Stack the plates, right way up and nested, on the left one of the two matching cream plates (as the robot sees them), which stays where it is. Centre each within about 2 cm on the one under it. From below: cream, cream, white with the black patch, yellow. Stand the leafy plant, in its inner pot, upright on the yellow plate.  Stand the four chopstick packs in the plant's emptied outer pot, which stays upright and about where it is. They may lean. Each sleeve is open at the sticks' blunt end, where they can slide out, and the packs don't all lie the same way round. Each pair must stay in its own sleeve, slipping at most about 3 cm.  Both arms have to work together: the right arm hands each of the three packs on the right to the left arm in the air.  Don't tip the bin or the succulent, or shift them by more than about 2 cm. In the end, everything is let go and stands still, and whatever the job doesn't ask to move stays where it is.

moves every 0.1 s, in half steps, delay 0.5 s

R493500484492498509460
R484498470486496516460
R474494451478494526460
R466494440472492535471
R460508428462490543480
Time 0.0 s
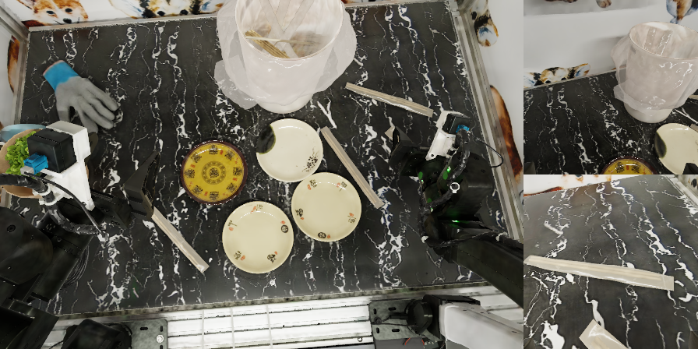C576 R582666314504545589600506493083 L454608286532530590595494468093

R459516426457490546494
R457514425455490548500
R454508427457490548500
R452504426457490548500
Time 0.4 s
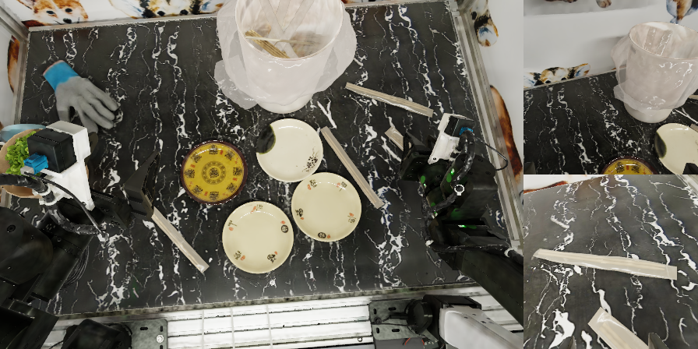C576 R579663307497551586599515495028 L454608286532530590595494468093

R453502424457488548500
R451498424459488549500
R451492424461488549500
R449488424461488549500
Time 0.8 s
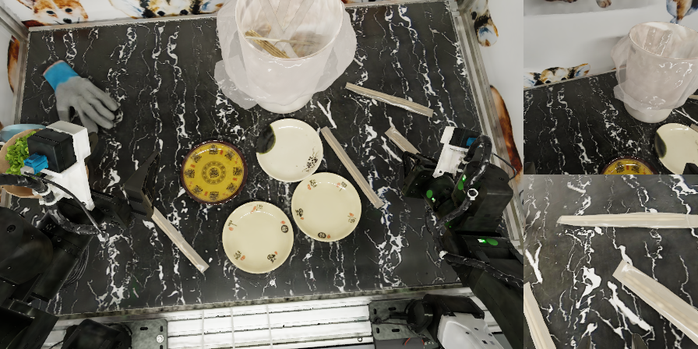C576 R574664297483564575594534493025 L454608286532530590595494468093

R448484426463488549500
R447482423463488549500
R448482426465488548500
R457480442474490537500
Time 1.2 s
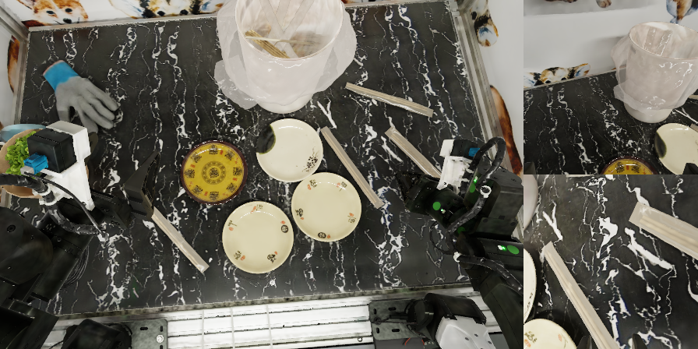C576 R570666288468571563587549488025 L454608286532530590595494468093

R461478451481490533500
R466476460484490529500
R471476465488490526500
R474476470491490523500
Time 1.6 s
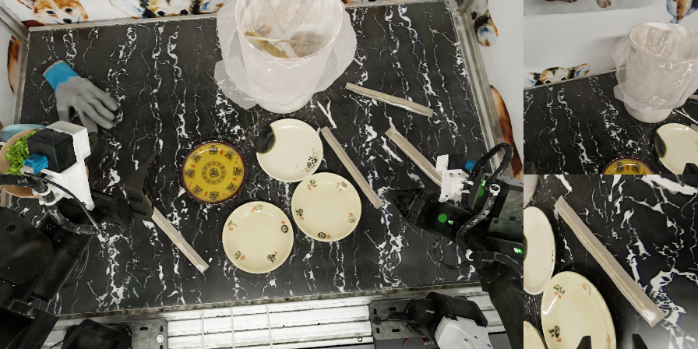C576 R565666277452573548575563480025 L454608286532530590595494468093

R477478475492492521500
R478478477494492519500
R480478479494494517500
R481476482494494517500
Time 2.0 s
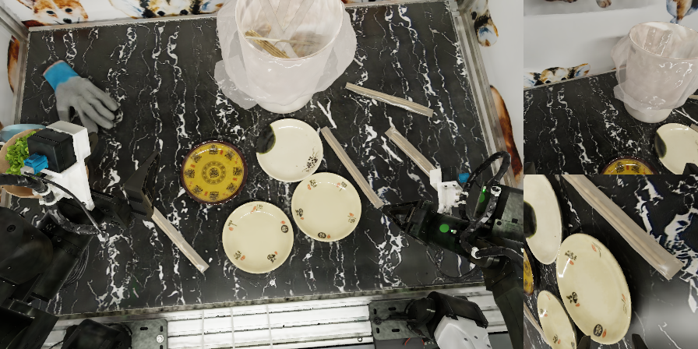C576 R561665271441571539567569474025 L454608286532530590595494468093

R481476482494494517500
R486478489497494514500
R487478493502496511500
R490478498502496509500
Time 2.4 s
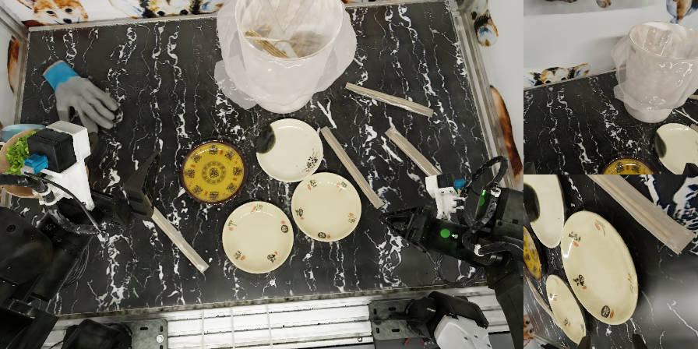C576 R559665267436569534563572471025 L454608286532530590595494468093

R490478500504496509500
R492480500503496507500
R492480500503498507500
R492480500503498507500
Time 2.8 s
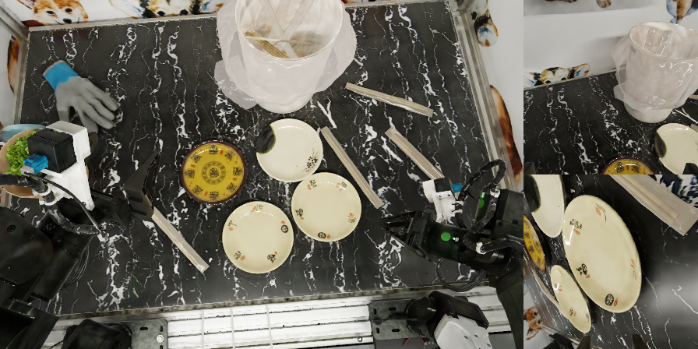C576 R558665265433568531561573469025 L454608286532530590595494468093

R492480500503498507500
R492480500503498507500
R492480500503498507500
R492480500503498507500
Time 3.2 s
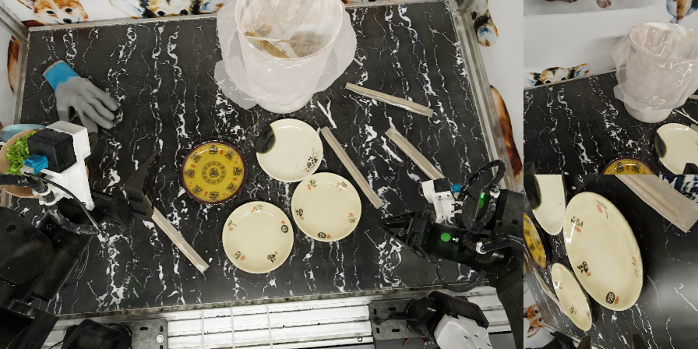C576 R558665265433568530560574469025 L454608286532530590595494468093

R494482501503498507500
R496488501
R496494499
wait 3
R497514503
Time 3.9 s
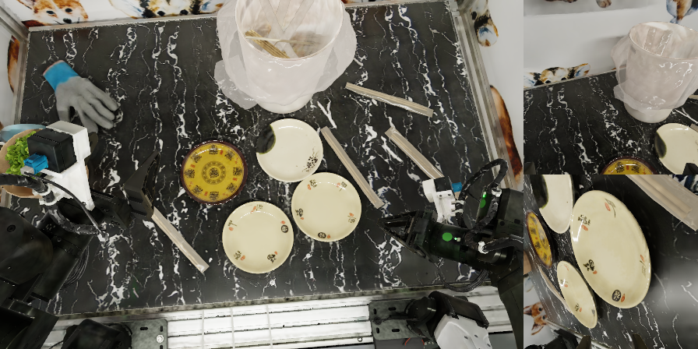C576 R557663265431566531559575470025 L454608286532530590595494468093

R495530505
R490560510
R486584509
R487582514
R493568521
R499552524507504495500
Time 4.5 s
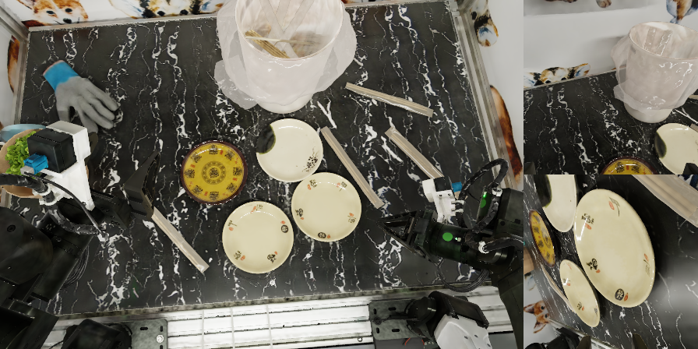C576 R557664266431565531559576472025 L454608286532530590595494468093

R502544521509504494500
R503542515505504495500
R502542509503504495500
R501544506501504494500
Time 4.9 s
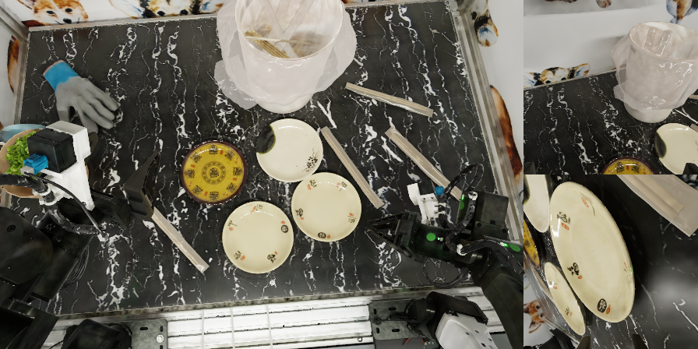C576 R554675265429565527557576469025 L454608286532530590595494468093

R499542504501504494500
R490536508501504494500
R481526514501504494500
R478518518501504494500
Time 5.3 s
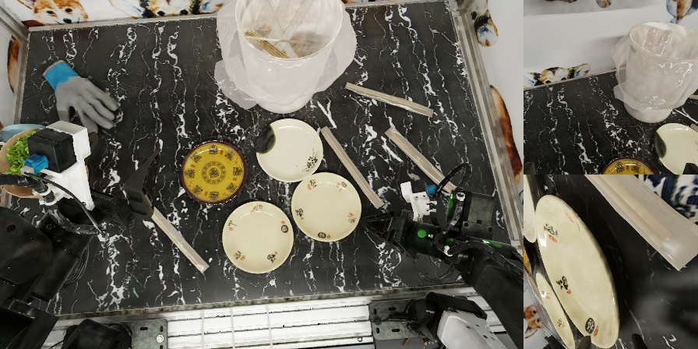C576 R553680268429564530557577471025 L454608286532530590595494468093

R480516518499508494500
R493520513497510493489
R503524507497510493489
R508526502497510493480
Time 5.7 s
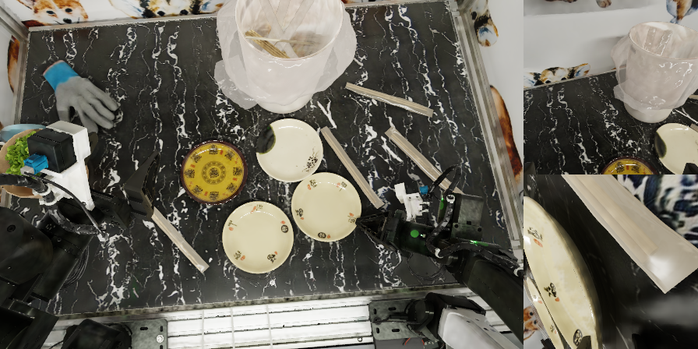C576 R551683268428563529557578473025 L454608286532530590595494468093

R509522498497508493485
R507518497497506493500
R509520496495506493500
R509520496495506493500
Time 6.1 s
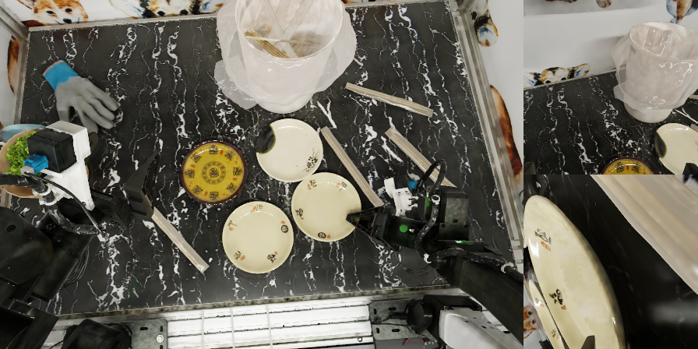C576 R547684271428563530557577473009 L454608286532530590595494468093

R509504496497506495496
R509486496497506495496
R507456495498506498496
R504428499500504500497
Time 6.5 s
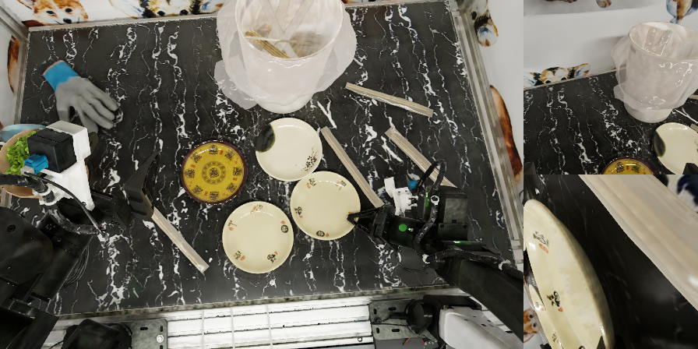C576 R547684271428563530557578474004 L454608286532530590595494468093

R489418496500504502497
R473424482493504505496
R448458464487504503497
R433486459485506501497
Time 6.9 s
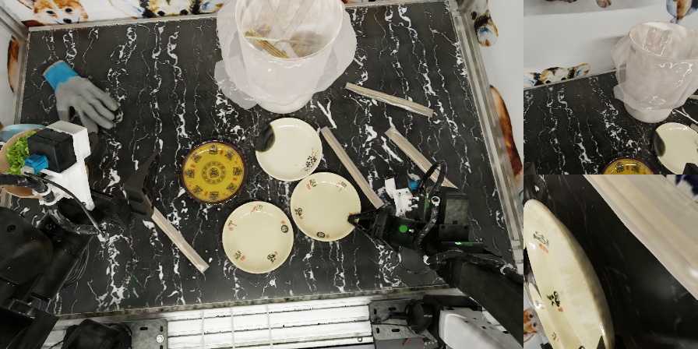C576 R547679271429563531557578474004 L454608286532530590595494468093

R429502467488510499496
R433514478490518498497
R434512492495524497497
R432504504500526498497
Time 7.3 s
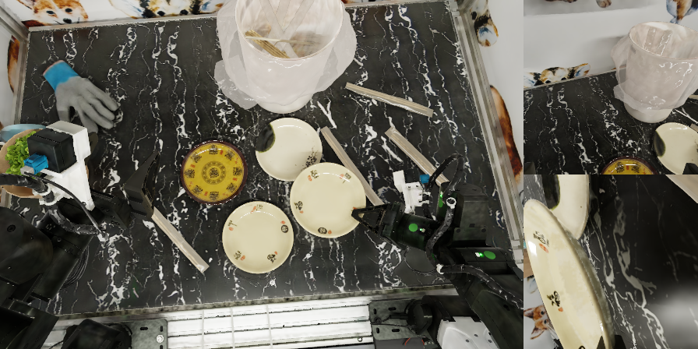C576 R543667269427560533556580479004 L454608286532530590595494468093

R456496523506528501497
R455492527507530504497
R452488525509528504497
R439482516513522507497
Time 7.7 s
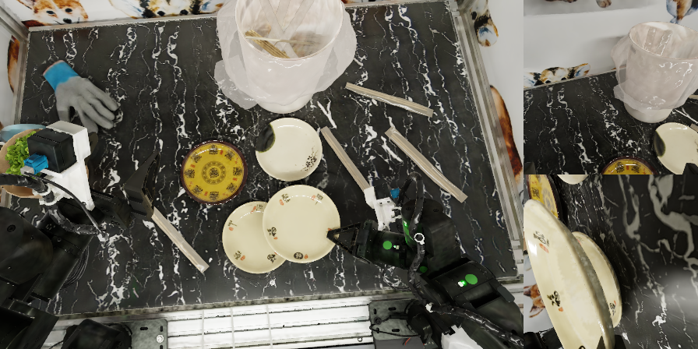C576 R529668258426564522560577477004 L454608286532530590595494468093

R448476522514520509497
R454472533516522514497
R456468536517520514497
R454470531515518515497
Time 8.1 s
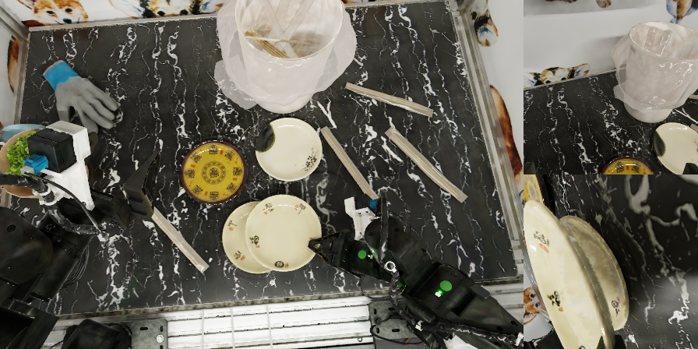C576 R522671255430568523563573473004 L454608286532530590595494468093

R459470530515516515497
R461470529515516515497
R469468530513514515497
R473470529513512515497
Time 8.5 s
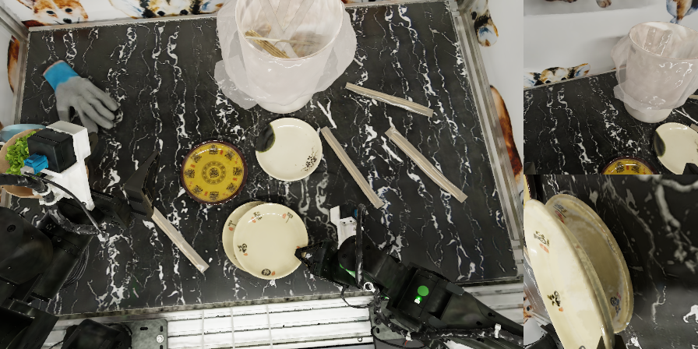C576 R516674252433570524564571472004 L454608286532530590595494468093

R479476530513512515497
R482484529514512513497
R484488527512512511497
R489488524512510511497
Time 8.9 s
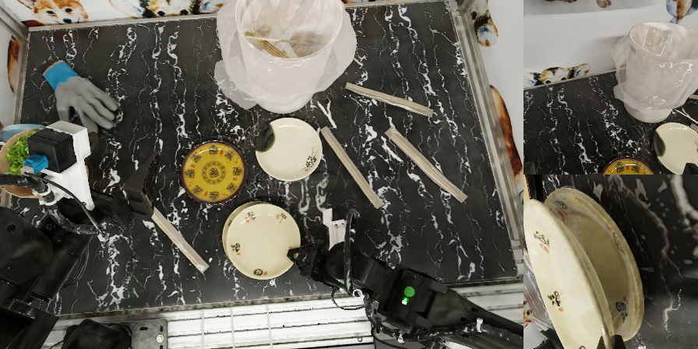C576 R513674252433570525564572471004 L454608286532530590595494468093

R491486523510510510497
R493484521510510510497
R496488520510510508497
R496490518509510508497
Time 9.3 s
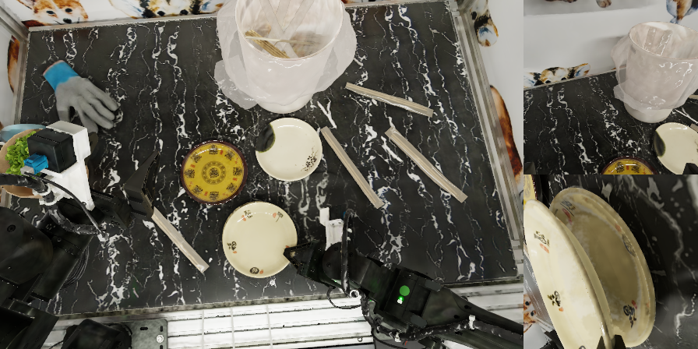C576 R511674253432568526562573472004 L454608286532530590595494468093

R496490518509510508497
R496490518509510506497
R498490518509510506497
R498490518509510506497
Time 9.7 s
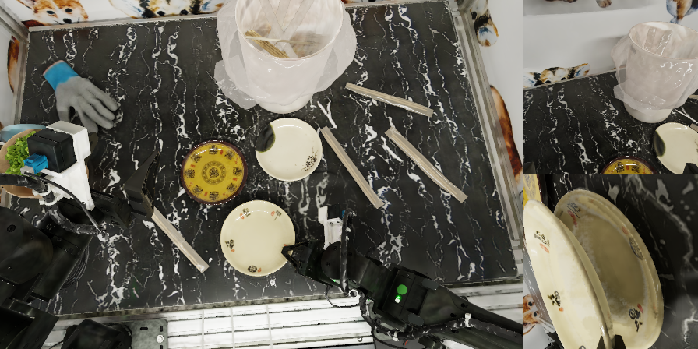C576 R511674253431567527561574472004 L454608286532530590595494468093

R496490518509510506497
R498490518509510506497
R498490518509510506497
R496490518509510506497
R496490518509510506497
R496490518509510506497
R496490518509508508497
R497492516509508506497
R497492514507508506497
R499494514507508506497
R499494512507508506497
R499494512507506506497
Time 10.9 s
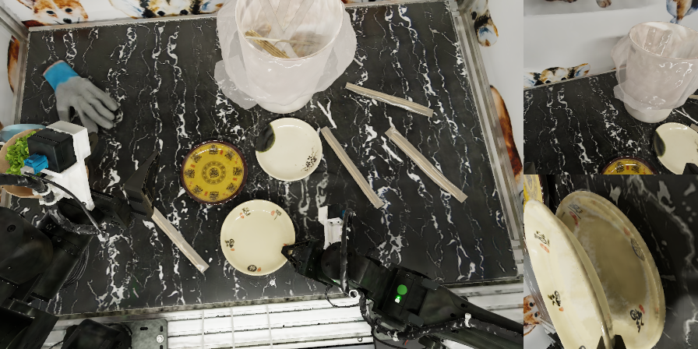C576 R510674254431566528560575472004 L454608286532530590595494468093

R499496512505506505497
R497494512505506505497
R497494512505506505497
R497494512505506505497
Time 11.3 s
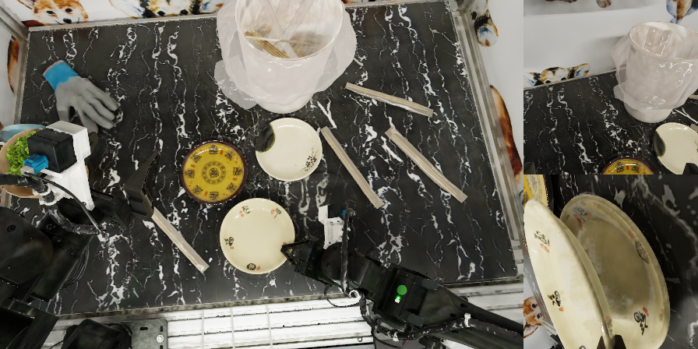C576 R510673254431566529560575472004 L454608286532530590595494468093

R497504512504506501497
R496512511501506496497
R494520509500506492497
R492518509500504492497
R488500510502504498514
R485486513505504503511
R487482514507504506508
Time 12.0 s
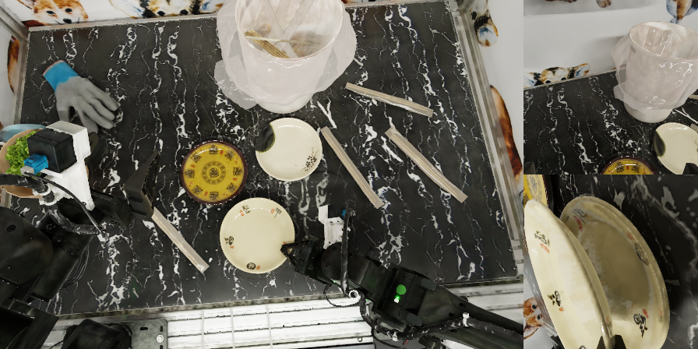C576 R511676254433568529562573471004 L454608286532530590595494468093

R491486512505504503500
R491488512505504503500
R492488510505504503500
R501478506505504503500
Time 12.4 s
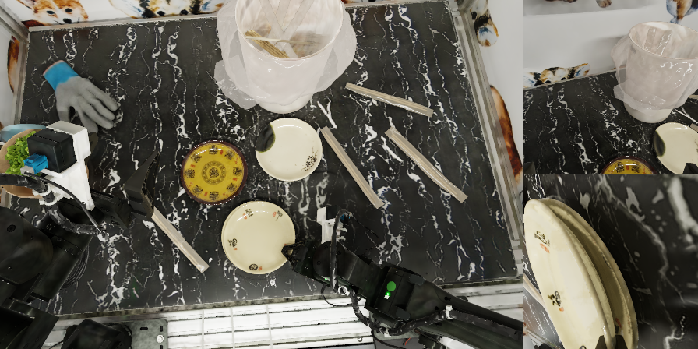C576 R511679254435571528564570470015 L454608286532530590595494468093

R510470502505504503500
R521460498505504503500
R530460494
R541472507501508496509
R548484523497512493509
R549492549498518491506
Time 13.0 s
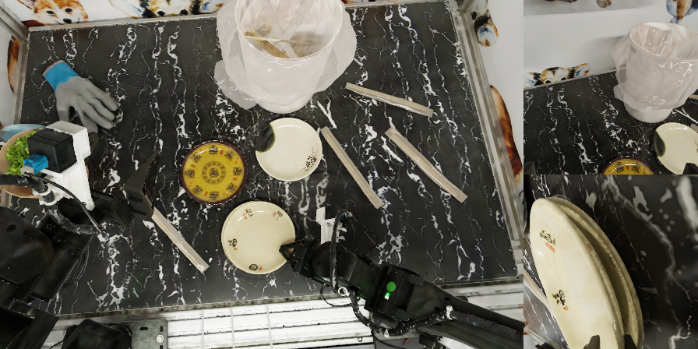C576 R511677254434570528564571470015 L454608286532530590595494468093

R545490565499518494500
R536488563501514496500
R533486564500512498500
R531488566500510498500
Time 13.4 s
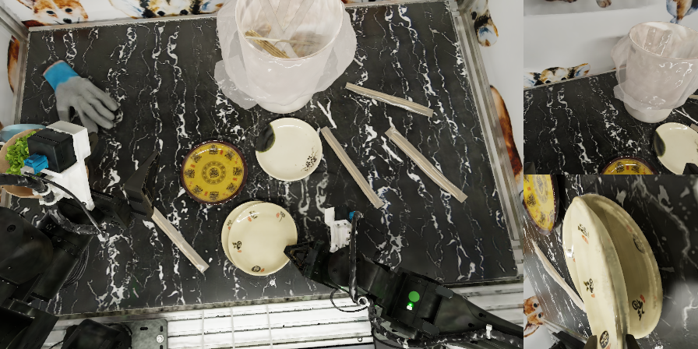C576 R516670256433567533559574469023 L454608286532530590595494468093

R532484570502512498500
R532482572504512499500
R526480569504510501500
R523480564504508501500
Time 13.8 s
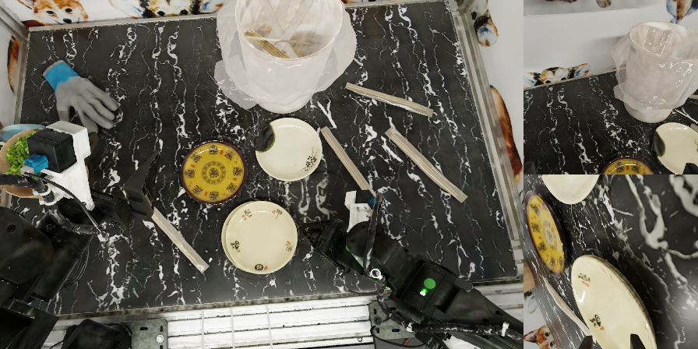C576 R523668267439568541555574461023 L454608286532530590595494468093

R513482546506504501500
R508482539505502503500
R507482534505502503500
R509482537506504501500
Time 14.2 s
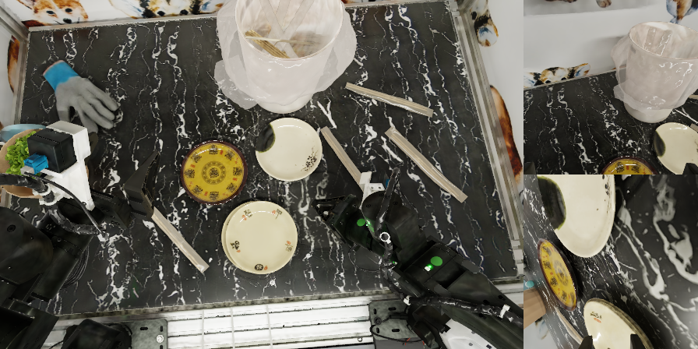C576 R529667278443568546552573455023 L454608286532530590595494468093

R507482532506504501500
R504484528506502501500
R503488523
R503488523506502501500
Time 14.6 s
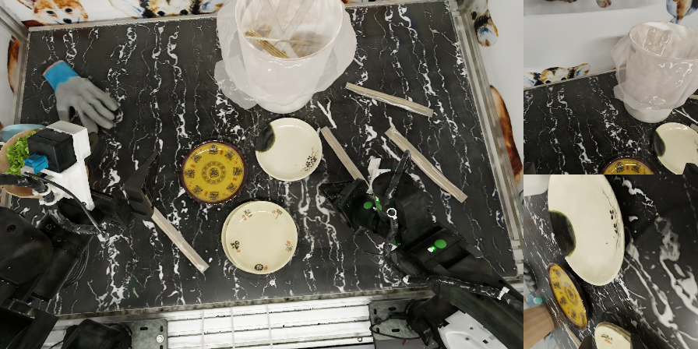C576 R531666284445568548549573453023 L454608286532530590595494468093

R503488523
R505486526506502501500
R503484525
R502486519
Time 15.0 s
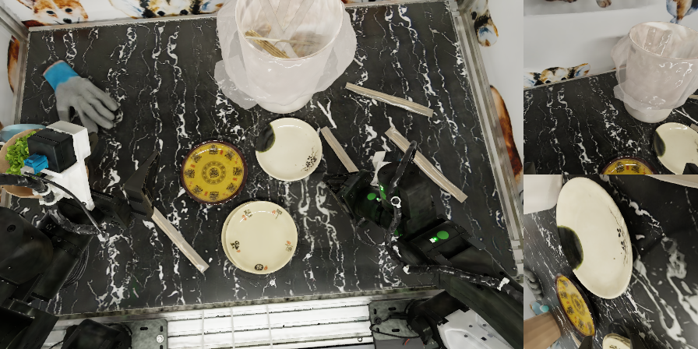C576 R533665287446568550547574452023 L454608286532530590595494468093

R499488512
R498490510
R498490510
R498490510
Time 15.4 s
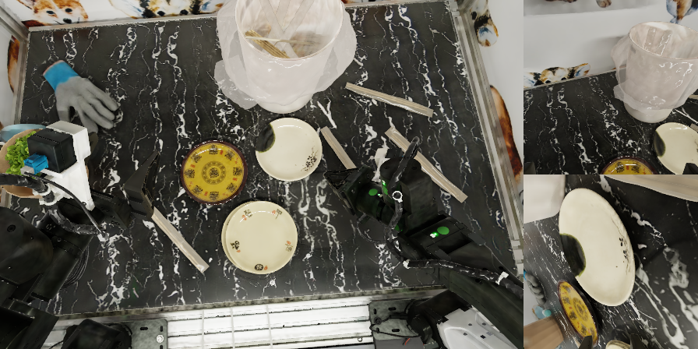C576 R534665290447567551546574451023 L454608286532530590595494468093

R498490510
R498490510
R498492508
R501496504
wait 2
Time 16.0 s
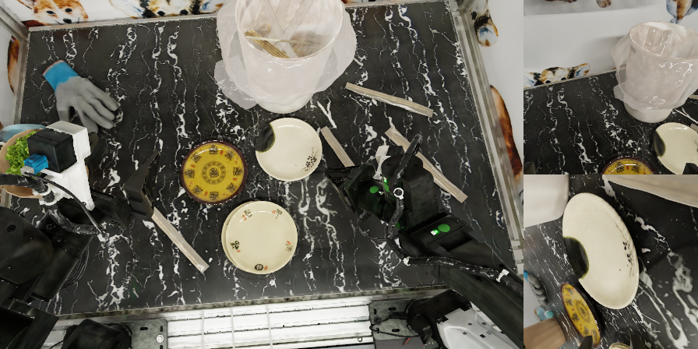C576 R534664290447567552546574452023 L454608286532530590595494468093

hold
hold
R497516503 L503516497493496492460
R492530507 L503534495487492483460
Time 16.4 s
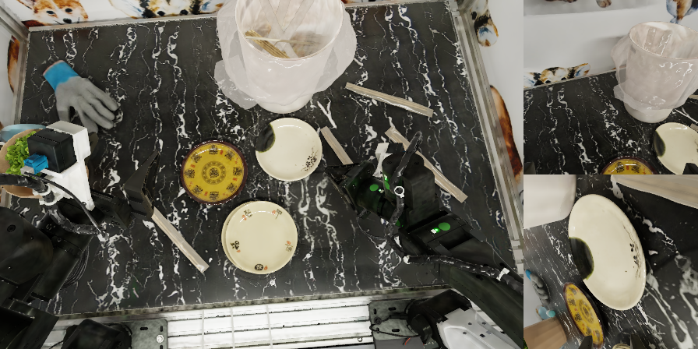C576 R533664291446566552546575453023 L454608286532530590595494468093

R487558512 L506556491477486473460
R485578511 L504570489471480465471
R488578508 L503568486470476459481
R486560507 L499568485468472456495
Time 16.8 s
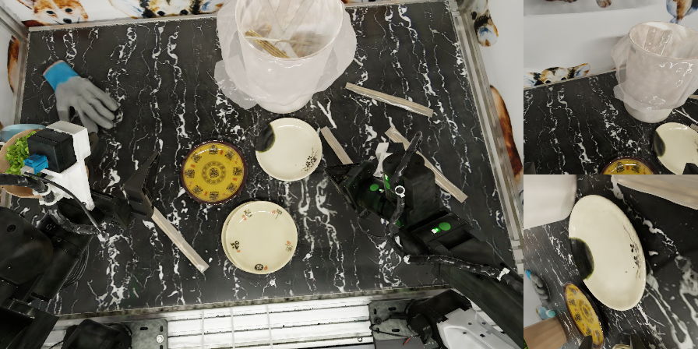C576 R533664291446566553546575453023 L454608286532530590595494469074

R488534508506504501500 L497568485468472456500
R492526509508504502500 L499568487466472456500
R498530502504504501500 L499570487466472456500
R503538497 L501570486466472456500
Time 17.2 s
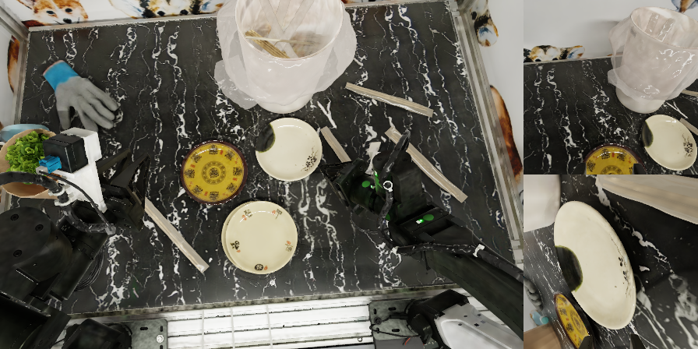C576 R532675293447568550547573451023 L456617285532537587594477475025

R501540494 L503572486466472456500
R501538494 L503572486466472456500
R493530503 L503570488466472456500
R486522509 L506568489466472456500
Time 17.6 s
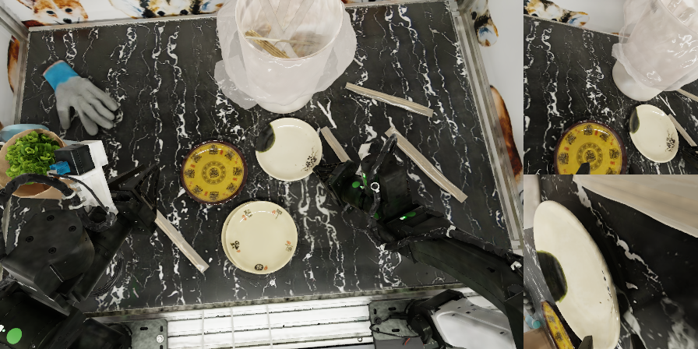C576 R530680296445566552547575454023 L457628283530546584588453494025

R481518510497504497500 L510566490469474454500
R483518511495506497500 L513564488469476454500
R493522503493506496491 L513564488469476453500
R501526496493506496491 L515562489469476453500
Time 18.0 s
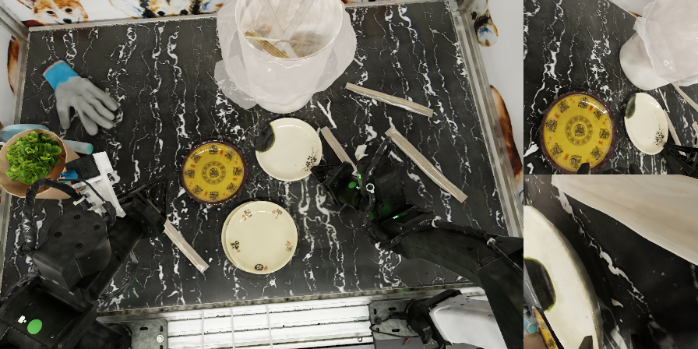C576 R528683297445564553546576455023 L457640280529555578577438515025

R506526491493506496480 L515562489471476453500
R504520491493506496485 L512562490471476453500
R504516491493506496500 L509550494476478460500
R507522487491506496500 L509538498481482465500
